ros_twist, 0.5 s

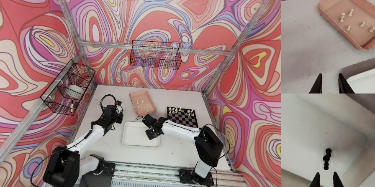R 227 -26 58, 16 9 -98, 51 -86 1, 19. L 336 218 134, 73 -19 -66, -25 -97 0, 22. Camera -93 53 882, 65 3 -76, 7 -100 3

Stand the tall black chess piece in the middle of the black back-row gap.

right_twist: {linear: {x: 0.001, y: 0.001, z: -0.030}, angular: {x: 0.00, y: 0.00, z: 0.00}}
right_gripper: {position: 0.019}
left_twist: {linear: {x: 0.000, y: 0.000, z: 0.000}, angular: {x: 0.00, y: 0.00, z: 0.00}}
left_gripper: {position: 0.023}
